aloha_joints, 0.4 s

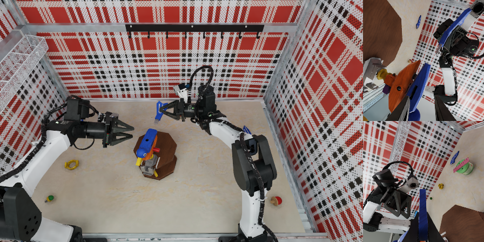R joints 19 114 85 19 -66 58, 436 4 266, 9 99 -8, 38 -11 -92, 7. L joints -7 86 72 -38 64 -59, 325 115 269, 17 -93 -33, 35 -26 90, 31. Camera -124 -61 876, 64 -1 -77, -1 -100 1
[-0.120, 1.493, 1.262, -0.658, 1.118, -1.038, 0.34, 0.328, 1.994, 1.483, 0.330, -1.150, 1.014, 0.07]

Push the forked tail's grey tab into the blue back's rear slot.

[-0.118, 1.491, 1.260, -0.598, 1.164, -1.113, 0.35, 0.333, 2.006, 1.471, 0.343, -1.162, 0.999, 0.00]
